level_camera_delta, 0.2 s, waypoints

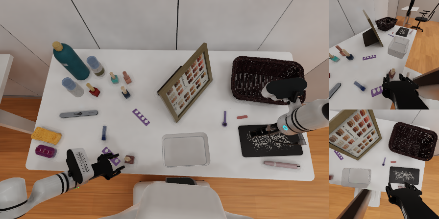R 305 649 125, -1 100 4, 99 0 16, 62. L -200 753 37, 55 77 31, 49 0 -87, 44. Camera 850, -3 95 31, 100 3 0

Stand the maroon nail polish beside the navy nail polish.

R499500500501500500500 L520519511500500499501
